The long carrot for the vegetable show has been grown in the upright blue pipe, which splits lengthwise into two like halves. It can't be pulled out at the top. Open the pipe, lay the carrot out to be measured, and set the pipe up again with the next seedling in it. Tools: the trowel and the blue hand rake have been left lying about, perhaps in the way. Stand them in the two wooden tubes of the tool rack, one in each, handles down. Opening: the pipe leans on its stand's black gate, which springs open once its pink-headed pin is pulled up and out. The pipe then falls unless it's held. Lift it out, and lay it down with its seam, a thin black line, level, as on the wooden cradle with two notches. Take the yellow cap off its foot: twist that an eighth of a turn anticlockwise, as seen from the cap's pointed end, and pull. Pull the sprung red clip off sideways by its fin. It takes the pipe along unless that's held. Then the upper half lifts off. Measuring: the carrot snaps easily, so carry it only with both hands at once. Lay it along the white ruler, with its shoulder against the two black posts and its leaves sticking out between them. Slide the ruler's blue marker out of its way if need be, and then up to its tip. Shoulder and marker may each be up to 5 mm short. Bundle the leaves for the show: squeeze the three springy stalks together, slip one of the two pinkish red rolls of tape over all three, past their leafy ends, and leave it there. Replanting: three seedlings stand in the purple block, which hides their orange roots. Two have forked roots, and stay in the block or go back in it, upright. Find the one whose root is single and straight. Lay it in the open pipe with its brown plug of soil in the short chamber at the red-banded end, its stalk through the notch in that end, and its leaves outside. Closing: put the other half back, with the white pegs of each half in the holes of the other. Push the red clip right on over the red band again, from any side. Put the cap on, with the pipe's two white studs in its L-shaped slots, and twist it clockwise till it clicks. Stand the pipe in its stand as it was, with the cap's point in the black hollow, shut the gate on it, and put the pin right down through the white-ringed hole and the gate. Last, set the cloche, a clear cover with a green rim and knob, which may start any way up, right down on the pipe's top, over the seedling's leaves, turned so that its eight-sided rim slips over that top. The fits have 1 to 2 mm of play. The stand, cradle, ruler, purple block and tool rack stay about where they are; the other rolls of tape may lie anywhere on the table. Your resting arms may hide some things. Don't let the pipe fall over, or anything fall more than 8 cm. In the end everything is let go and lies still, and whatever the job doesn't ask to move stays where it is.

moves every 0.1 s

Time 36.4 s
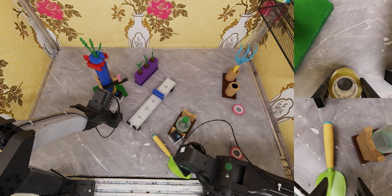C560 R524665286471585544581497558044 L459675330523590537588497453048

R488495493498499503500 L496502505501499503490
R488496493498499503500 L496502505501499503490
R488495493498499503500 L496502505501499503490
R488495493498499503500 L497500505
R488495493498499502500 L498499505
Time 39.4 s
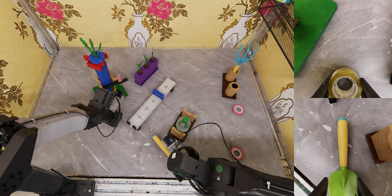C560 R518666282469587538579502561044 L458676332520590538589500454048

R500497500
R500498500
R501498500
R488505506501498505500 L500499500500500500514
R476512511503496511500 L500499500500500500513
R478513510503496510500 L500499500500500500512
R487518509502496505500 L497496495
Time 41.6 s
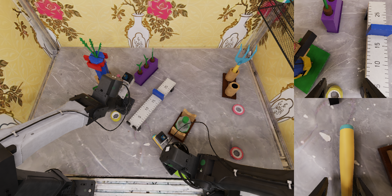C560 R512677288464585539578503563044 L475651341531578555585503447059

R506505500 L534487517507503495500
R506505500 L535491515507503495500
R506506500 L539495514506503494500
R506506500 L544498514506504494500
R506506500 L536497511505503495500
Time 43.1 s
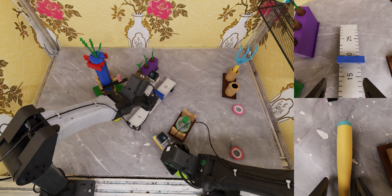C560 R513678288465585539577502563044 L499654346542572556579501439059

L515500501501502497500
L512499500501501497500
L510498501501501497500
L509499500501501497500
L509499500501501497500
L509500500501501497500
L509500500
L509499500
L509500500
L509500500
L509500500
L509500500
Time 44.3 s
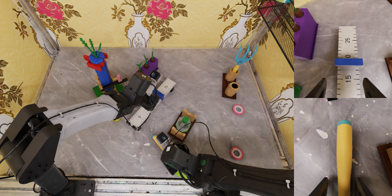C560 R513678288466585539577502563044 L501654347543571556579501438059

L509500500
L507500500
L505499500
L503498500
L502499500
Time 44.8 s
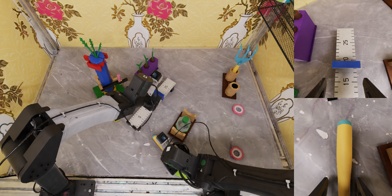C560 R513678288466585539577502563044 L503654347544570556578500438059

hold
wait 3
R500500500500500500460 L501500499500500500460
R501500500500500500460 L501500499500500500460
R501500500500500500476 L501500499500500500460
R500500500500500500482 L500500500500500500479
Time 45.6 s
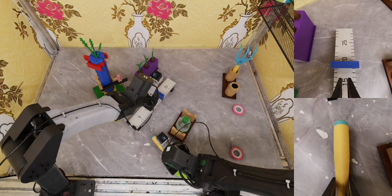C560 R513678288466585539577502563019 L503654346545570556578500438004

R500500500500500500482 L499500500500500500492
R500500500500500500482
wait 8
R505504496498500498490
R510507493497499495490
R510497493495499494490 L502497502502500499500
R509487493493499494490 L505493505503500497500
R508473496492498493490 L505498506503500497500
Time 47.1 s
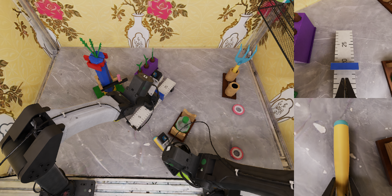C560 R515677287470588536577501564019 L504653347546568557578499438000

R502458501494498494490 L505504505503500497500
R498463502496497497490 L504506503
R511467499495495492490 L503515501
R528473496492494487490 L501521500
R533468497492493484490 L501525499498500501500
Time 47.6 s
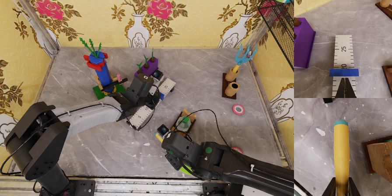C560 R517666289476592531576498565019 L505654349548565559578499438000

R534463499494492484490 L499526499495500503500
R536464499495491483490 L499524499494500505500
R540466500495491482490 L499522499493500506500
R542466501496491481490 L503515503494500505500
R542465502496490480490 L505508507495500503500
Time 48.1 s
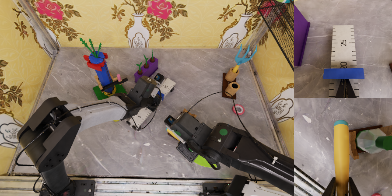C560 R529654292491597524571489570019 L506662349545570555578499437000

R541466503496490480490 L506505509497500502500
R542467504495490479490 L508504510497500502500
R543469505493489477490 L508505511498500502500
R537473503493490480490 L507505510
R538474505493489480490 L507505511
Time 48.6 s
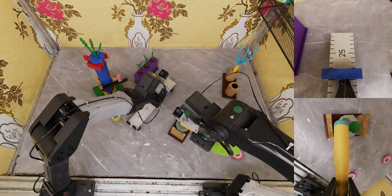C560 R543642297512597520560477577019 L511662354545571554578499437000

R540473507492489479490 L507504512
R535476506493490481490 L506504511
R535476509493490480490 L506504512
R537477511492489479490 L506505513498500502500
R533479510493490481490 L505505512498500502500
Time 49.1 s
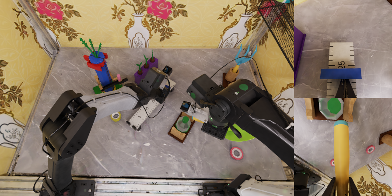C560 R555635303530594515547472584019 L515662359545571554578499437000

R535479514493490480490 L502500505497501502500
R536479516492489479490 L499495497496502501500
R531480514493491482490 L498494495496502501500
R531482520495491482490 L496487486496504502500
R530483523496491481490 L495478478496506502500
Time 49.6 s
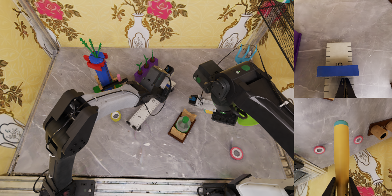C560 R566631310546588512535470589019 L516663358545573551577497436000

R527483526497491482490 L496471475497507502500
R528485530497492481490 L500465468497512503500
R528485533498491481490 L504469461496516505500
R527485534499492482490 L507478457495518507500
R528486535498492481490 L510479456495519507500
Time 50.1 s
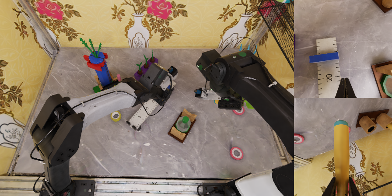C560 R577629323562577513520468593019 L517654347549578540567496426000

R529487537497492479490 L510475457496519506500
R527488535497492480490 L509473461498518505500
R527491536496493479490 L509473461499519505500
R527491537495493479490 L510476461499519505500
R526491537495493480490 L509480463499518504500
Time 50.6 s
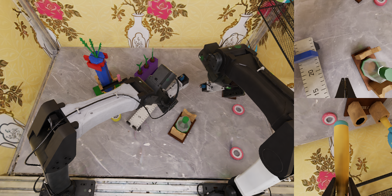C560 R587630337576564514507471596019 L522649334551582527550497414000

R526492538495493480490 L509484462498519504500
R525492536495493480490 L508486463498518504500
R523491535495494481490 L507487465499517504500
R517490526496495484490 L505488472499514503500
R515490522496495487490 L504490477500512503500
